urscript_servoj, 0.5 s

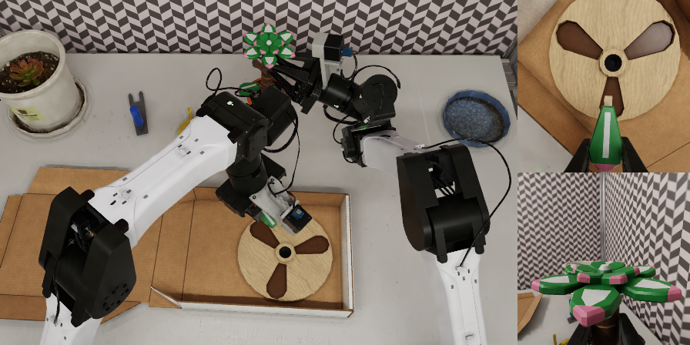R joints 14 146 98 73 -54 22, 556 -29 193, 33 91 25, 94 -34 -2, 24. L joints -39 128 116 -77 12 94, 320 -4 93, -12 -19 -97, -73 69 -4, 27. Camera -1 -5 851, 46 1 -89, 1 -100 0
servoj([0.2388, 2.5445, 1.7160, 1.2760, -0.9350, 0.3756]) # right
rq_move(190) # right
servoj([-0.6830, 2.2353, 2.0325, -1.3357, 0.2152, 1.6389]) # left
rq_move(182) # left

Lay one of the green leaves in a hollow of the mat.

rq_move(223) # right
servoj([-0.6914, 2.2495, 1.9579, -1.3036, 0.2096, 1.6397]) # left
rq_move(211) # left
